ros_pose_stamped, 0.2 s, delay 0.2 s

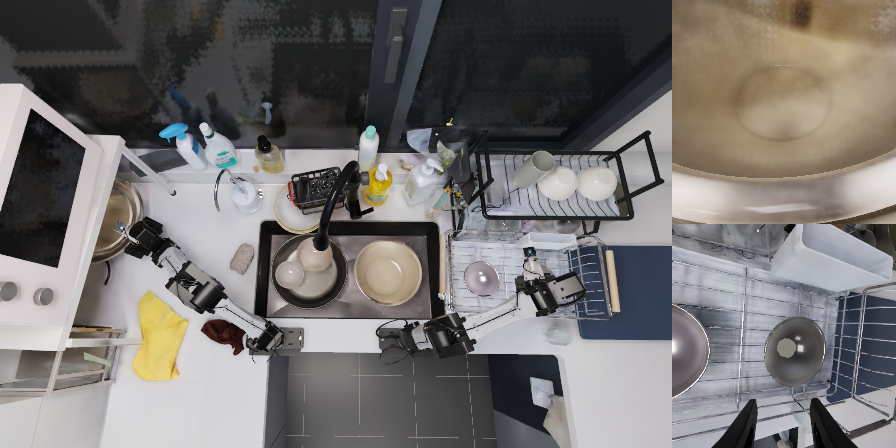R 170 -578 415, 35 -38 -86, 4 -91 42, 39. L 351 738 270, 34 80 -50, 92 -39 1, 94. Camera 3 7 1533, 29 1 -96, 1 -100 -1
right_pose: {position: {x: 0.1704, y: -0.5779, z: 0.4146}, orientation: {x: 0.962, y: 0.056, z: 0.170, w: 0.206}}
right_gripper: {position: 0.0394}
left_pose: {position: {x: 0.3508, y: 0.7381, z: 0.2698}, orientation: {x: -0.721, y: -0.479, z: -0.419, w: 0.275}}
left_gripper: {position: 0.0941}

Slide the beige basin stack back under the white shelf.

right_gripper: {position: 0.0399}
left_pose: {position: {x: 0.3288, y: 0.6887, z: 0.2756}, orientation: {x: -0.725, y: -0.470, z: -0.422, w: 0.275}}
left_gripper: {position: 0.0944}
